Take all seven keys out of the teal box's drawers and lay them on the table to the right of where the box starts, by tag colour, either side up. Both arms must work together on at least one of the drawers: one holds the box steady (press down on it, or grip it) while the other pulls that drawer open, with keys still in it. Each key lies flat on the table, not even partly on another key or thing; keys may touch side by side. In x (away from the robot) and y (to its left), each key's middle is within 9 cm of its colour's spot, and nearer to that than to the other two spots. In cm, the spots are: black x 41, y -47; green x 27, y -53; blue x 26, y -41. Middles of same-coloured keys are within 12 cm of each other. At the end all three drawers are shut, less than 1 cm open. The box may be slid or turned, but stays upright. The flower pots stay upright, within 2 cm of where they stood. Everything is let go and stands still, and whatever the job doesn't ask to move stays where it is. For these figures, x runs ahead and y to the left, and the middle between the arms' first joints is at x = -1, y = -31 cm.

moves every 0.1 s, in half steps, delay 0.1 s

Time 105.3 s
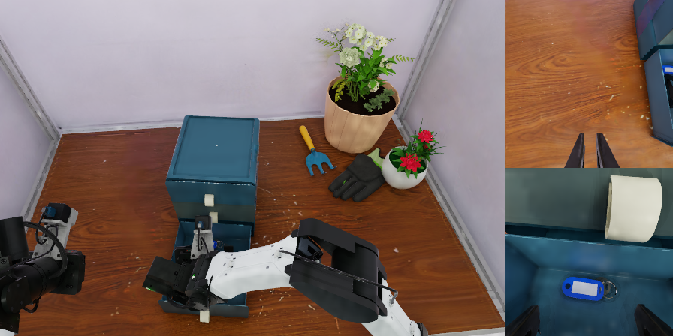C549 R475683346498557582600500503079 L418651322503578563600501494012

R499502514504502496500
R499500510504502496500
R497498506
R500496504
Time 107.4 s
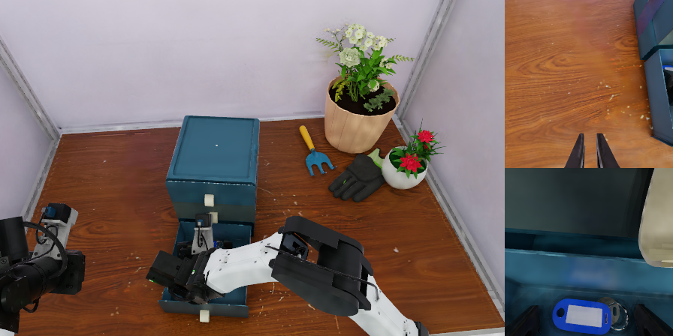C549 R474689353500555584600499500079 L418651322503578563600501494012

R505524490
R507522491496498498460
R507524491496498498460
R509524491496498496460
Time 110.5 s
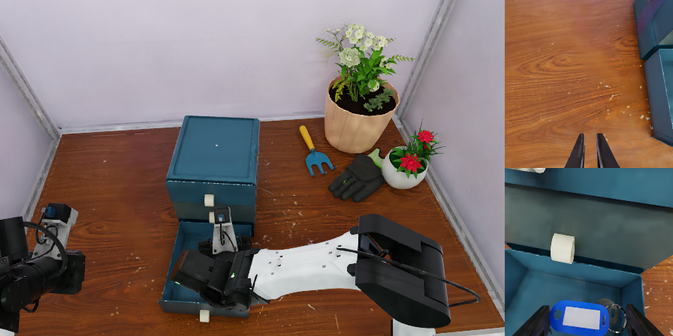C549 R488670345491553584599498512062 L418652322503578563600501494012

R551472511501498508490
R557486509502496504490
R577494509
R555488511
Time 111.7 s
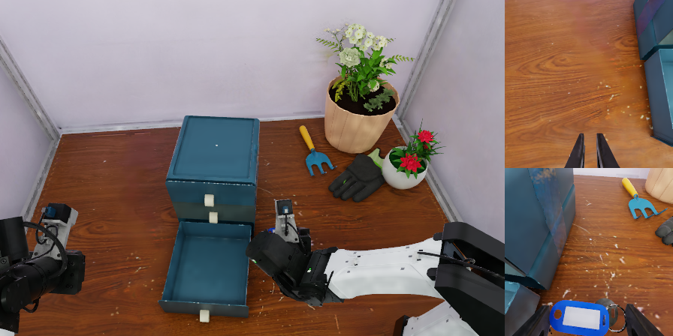C549 R518672352495551586600497508062 L418652322503578563600501494012

R498538518501494508490
R487534515501492510490
R491540513497492508490
R495540510497494508490
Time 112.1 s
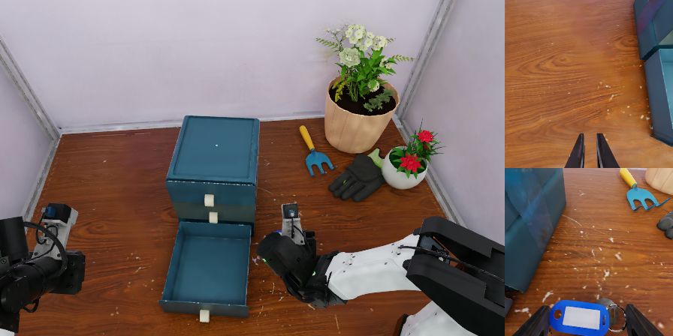C549 R523681355495552586600495508062 L418652322503578563600501494012

R491524507499494508490
R489520505499494510490
R490516503497496508490
R494520503495496508490
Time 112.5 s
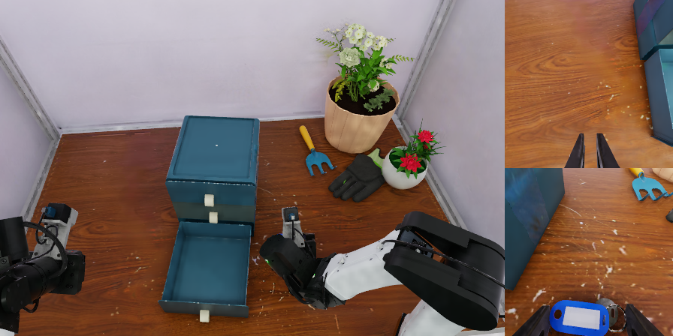C549 R523686356494553585599496510062 L418652322503578563600501494012

R496522502495496506490
R496522502495496506490
R496522500495496506490
R496518500495496506490
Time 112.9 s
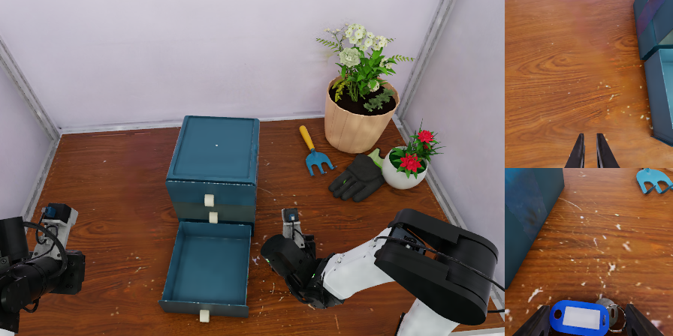C549 R523689356493555583599497510062 L418652322503578563600501494012

R496514500497498506516
R496508500498498504516
R496506500500498504515
R496506500
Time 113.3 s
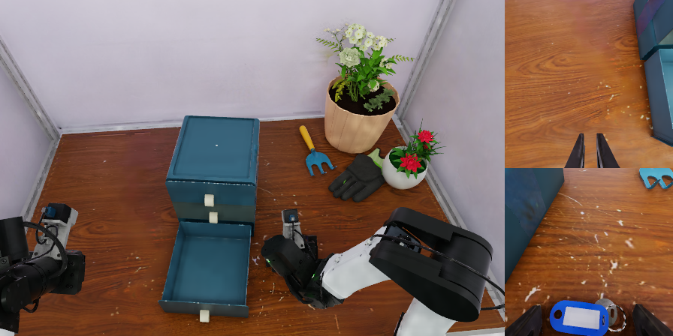C549 R523690356492556583599497511076 L418652322503578563600501494012

R496506500
R496506500
R498506498
R498506498
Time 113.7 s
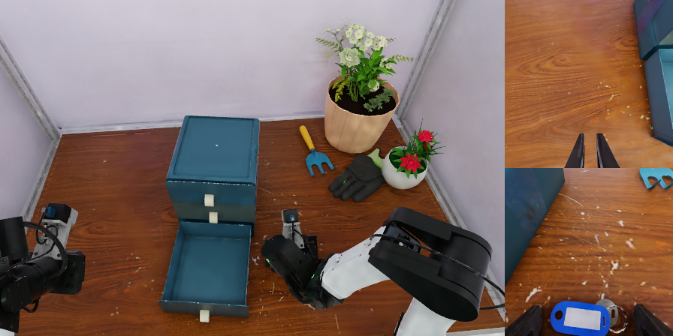C549 R523690356492555583599498511077 L418652322503578563600501494012

R498506498
R496506498
R498506500
R498506500
R498506498
R498506498
R498506498
R498506498
R498506498
R498506500
R498504500
R498504500
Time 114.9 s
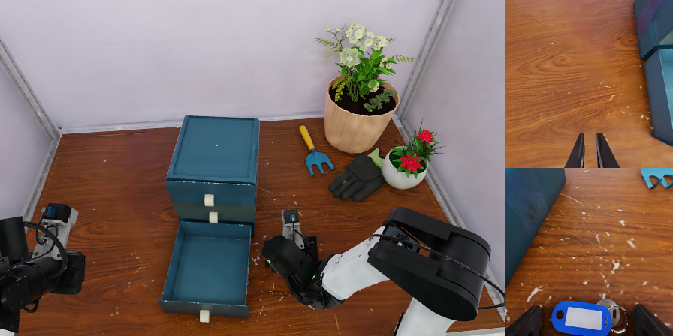C549 R522690356491555583599499511077 L418652322503578563600501494012

hold
hold
hold
R502504498
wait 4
R501482494492492497487 L529506493498508500500
R501460490488484495487 L557512487494516499500
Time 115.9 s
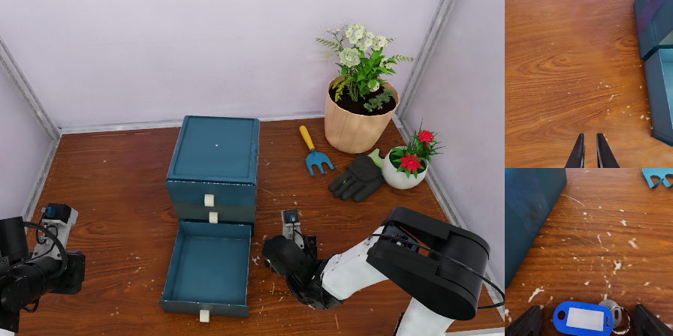C549 R522690356490555583599500512074 L419652322503578563600501493012

R501440488485476493493 L578518479490520497500
R497444490489478493500 L552516481490508499500
R494448481485476491485 L542518476492500499500
R494454473481474488485 L547518470492498501500
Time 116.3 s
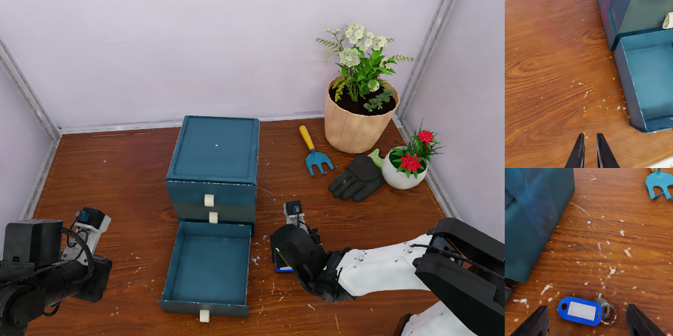C549 R523683355484559579598500520061 L432654320515580558597499476012

R497442468481472488492 L561520465492504501500
R496448474485476493500 L539514473494498501500
R497448470485476491488 L525522472496492502500
R501450466483474488488 L527532468498496504500
